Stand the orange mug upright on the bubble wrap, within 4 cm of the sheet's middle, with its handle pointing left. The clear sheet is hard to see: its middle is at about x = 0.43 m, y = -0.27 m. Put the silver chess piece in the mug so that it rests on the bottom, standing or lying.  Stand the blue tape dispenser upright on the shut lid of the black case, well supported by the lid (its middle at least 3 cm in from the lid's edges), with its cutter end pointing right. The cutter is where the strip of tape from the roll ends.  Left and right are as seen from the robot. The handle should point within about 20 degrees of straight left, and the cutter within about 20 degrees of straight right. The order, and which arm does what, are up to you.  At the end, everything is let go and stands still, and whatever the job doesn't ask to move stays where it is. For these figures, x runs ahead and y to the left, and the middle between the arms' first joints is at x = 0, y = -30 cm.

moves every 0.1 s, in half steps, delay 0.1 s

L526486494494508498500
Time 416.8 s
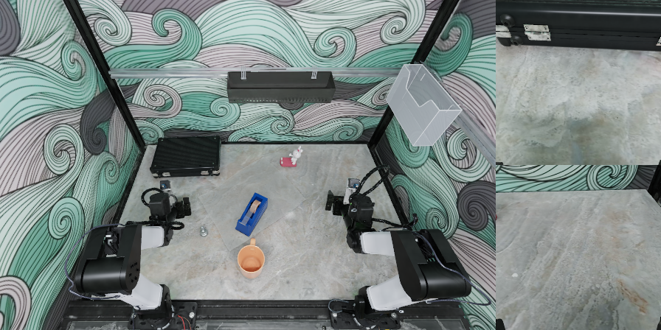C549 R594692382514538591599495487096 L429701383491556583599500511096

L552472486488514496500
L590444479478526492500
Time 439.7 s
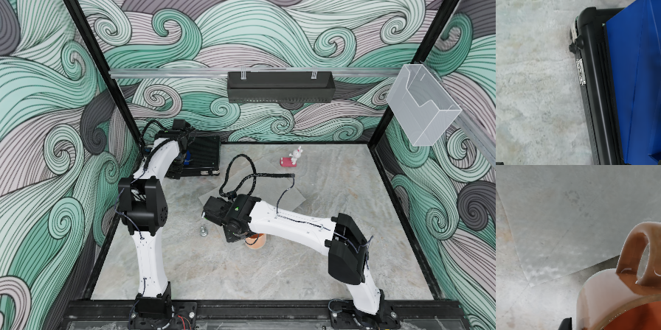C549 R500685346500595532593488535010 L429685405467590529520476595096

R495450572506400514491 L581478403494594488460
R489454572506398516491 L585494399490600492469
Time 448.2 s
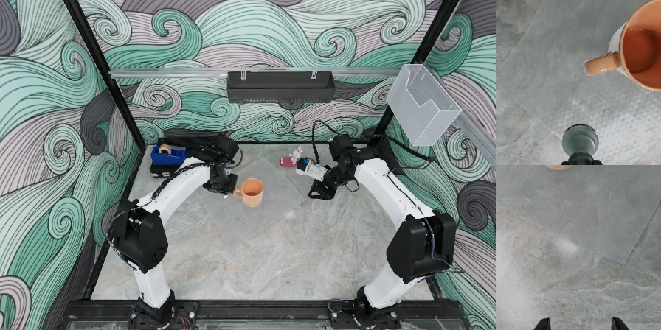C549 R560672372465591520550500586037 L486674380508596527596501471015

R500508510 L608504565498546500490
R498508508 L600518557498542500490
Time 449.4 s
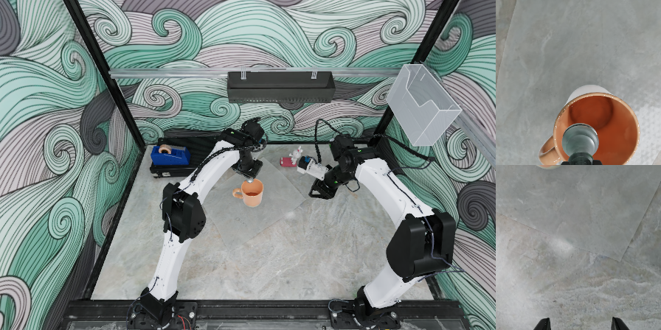C549 R560673373466592521553501585037 L504677393514596524585501447015

L506502498
hold
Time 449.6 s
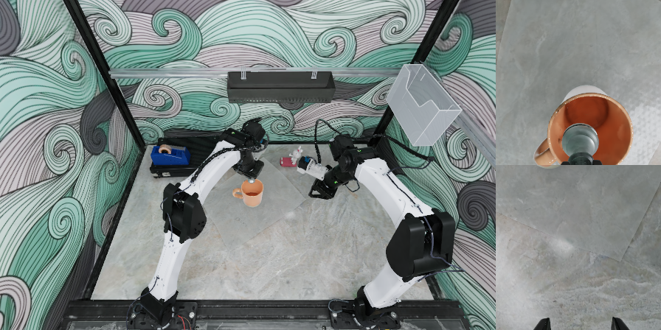C549 R560673373466592521553501585037 L505677393515596524584500446015

hold
hold
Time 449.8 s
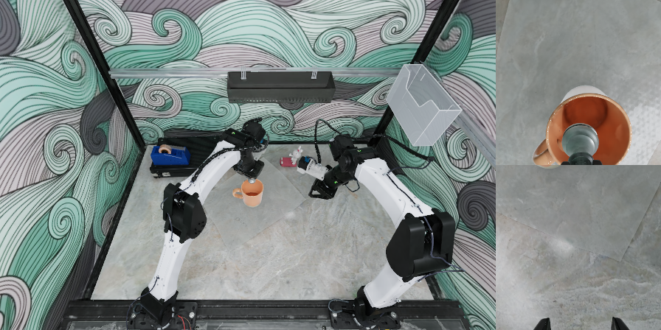C549 R560673373466592521553501585037 L505677393515596524584500446015

L504528492498500502490
L510554484496500504490
L510580484492502506490
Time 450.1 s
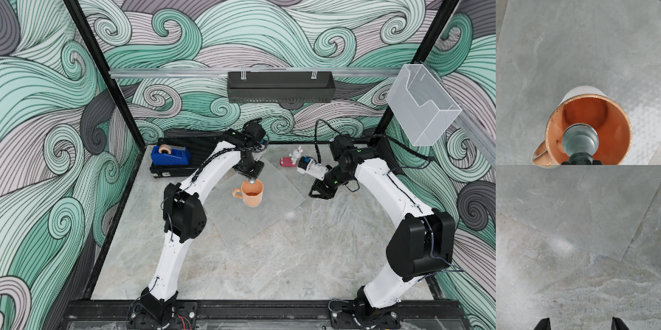C549 R560673373466592521553501585037 L505682392514597521584500446015

L510568494496502504490
L510552510500500502490
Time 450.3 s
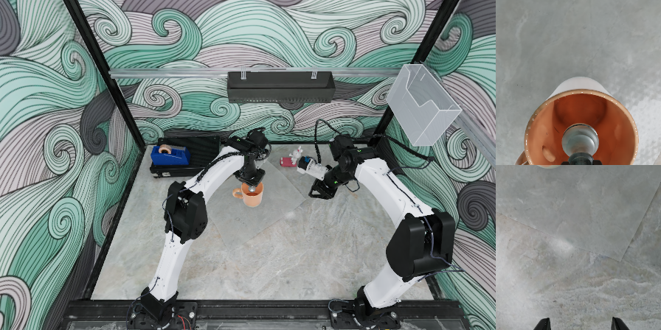C549 R560673373466592521553501585037 L506688389512598517583500444015

L506548514
L502552508498498504490
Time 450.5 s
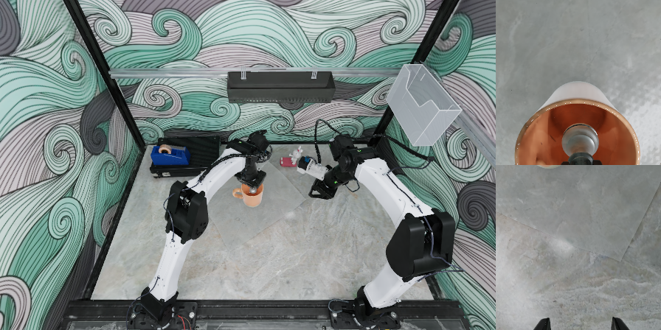C549 R560673373466592521553501585037 L507691391512598518583500444015

L498548504
L498538504498498502490
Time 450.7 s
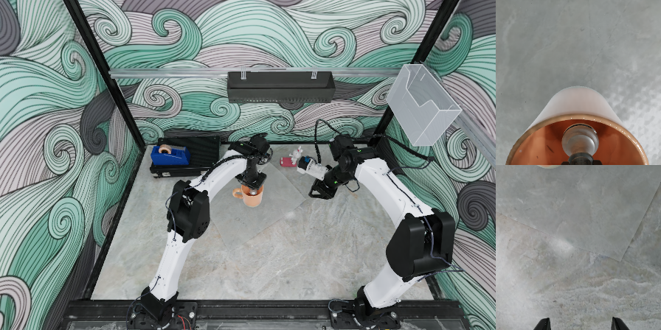C549 R560673373466592521553501585037 L507694391511598517583500444015

L498532504
L498530504498500502490
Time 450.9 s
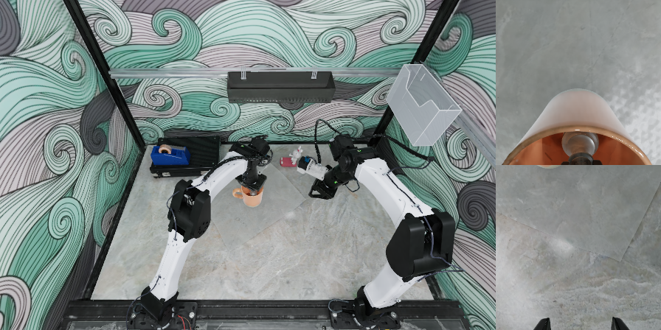C549 R560673373466592521553501585037 L507696391511598517583500444015

L496530502
L496532500
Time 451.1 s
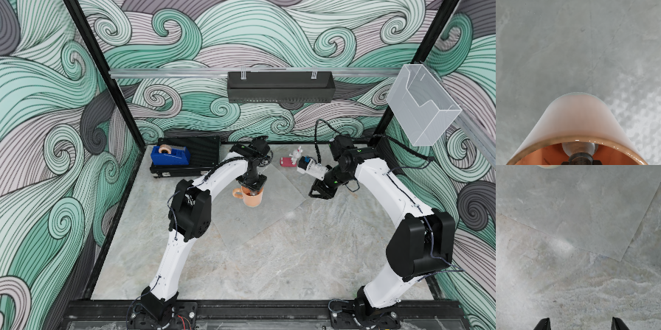C549 R560673373466592521553501585037 L507698391511598516583500444015

L496530500
L494524500
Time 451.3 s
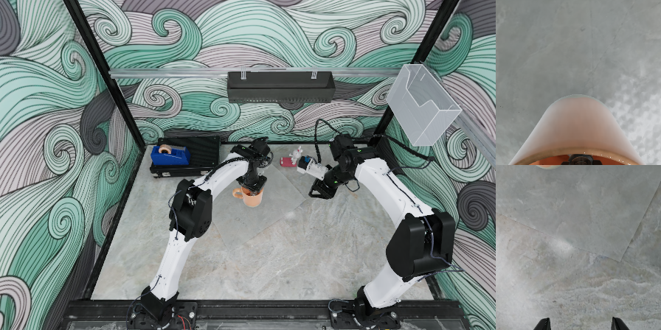C549 R560673373466592521553500585037 L507699391511598516583500444015

L496518500
L494516498
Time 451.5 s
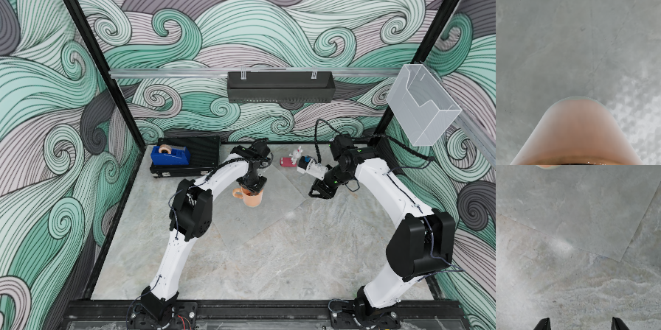C549 R560673373466592521553500585037 L508700391511598516583500444015

L494514498
L494514498
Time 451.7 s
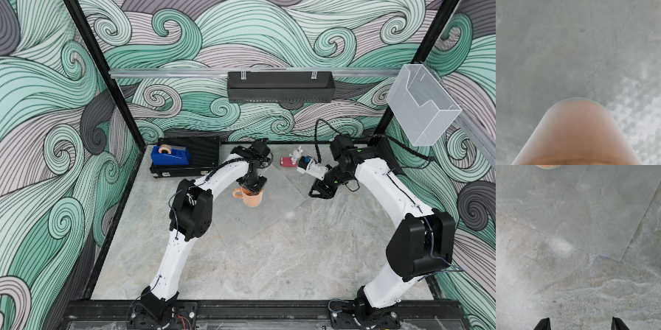C549 R560673373466592521553500585037 L508700392511598516583500444015

L494512498
L496508498
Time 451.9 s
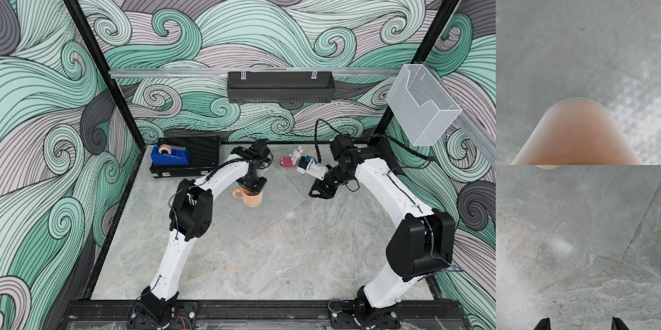C549 R560673373466592521553500585037 L507701391511598516583500444015

L496506498
hold
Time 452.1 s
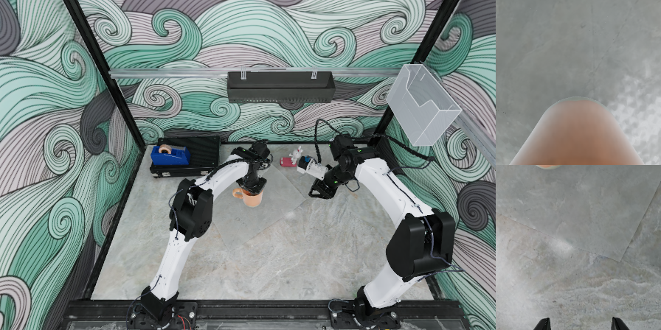C549 R560673373466592521553501585037 L507702391510598515583500444015

hold
hold
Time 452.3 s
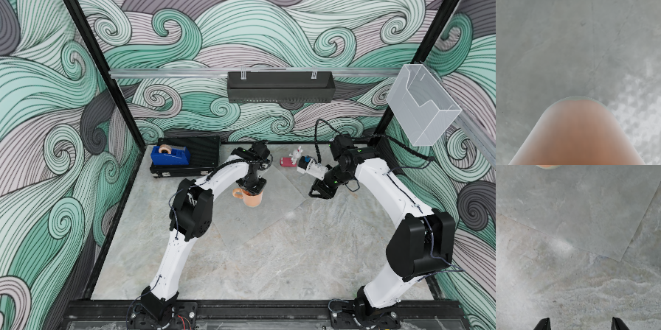C549 R560673373466592521553501585037 L507702391510598515583500444015

hold
L500498500500500502514
L500498500500500502509
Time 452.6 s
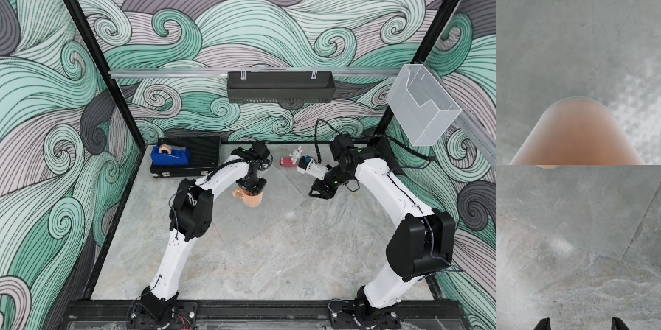C549 R560673373466592521553501585037 L507702391510598515583500444016

L500498500500500502507
hold
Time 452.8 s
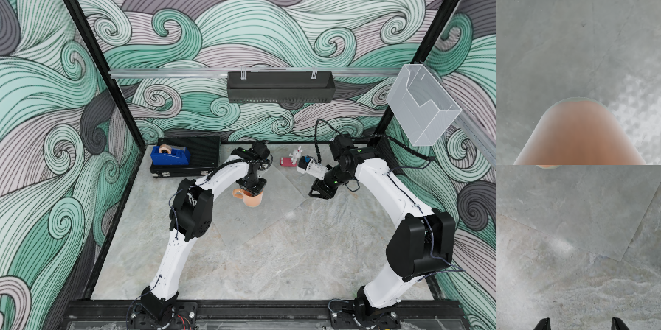C549 R560673373466592521553501585037 L507702391510598515583500444024

hold
hold
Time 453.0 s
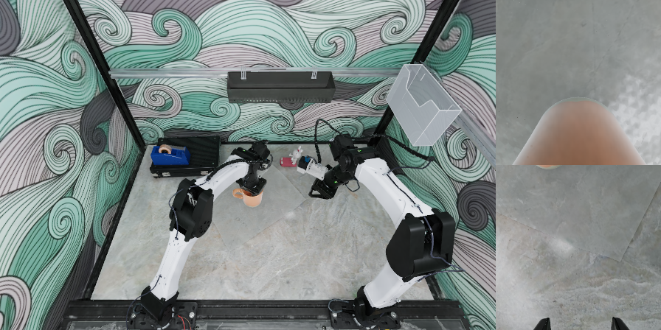C549 R560673373466592521553501585037 L507702391510598516583500444024

L494468494
L492438488
